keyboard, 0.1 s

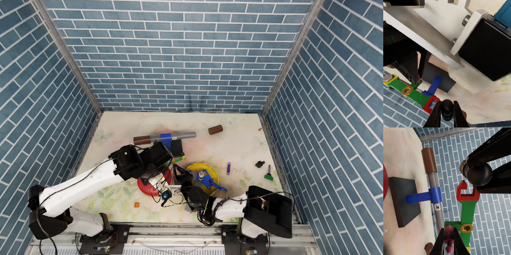R -59 709 337, -50 0 86, 14 -99 9, 10. L -121 667 299, 15 93 34, -81 32 -49, 15. Camera 899, 1 78 63, 100 -2 0

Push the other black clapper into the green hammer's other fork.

R> x10 L> d1 w1 x15
